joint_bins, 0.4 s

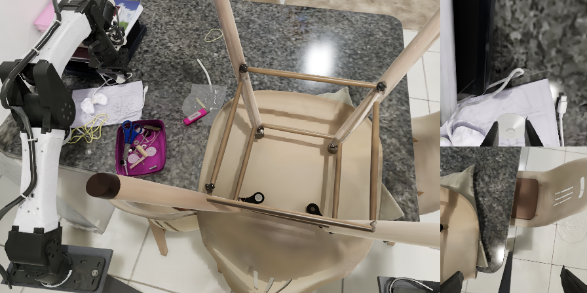R joints -12 77 99 -84 -7 -11, 276 -438 316, 50 2 -87, 2 -100 -1, 92. L joints 0 149 144 -75 1 0, 540 400 56, 18 -1 -98, -1 -100 0, 23. Camera -93 -4 707, 53 10 -84, 11 -99 -5

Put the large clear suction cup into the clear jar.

128 128 128 128 128 128 255 129 130 133 126 129 128 60
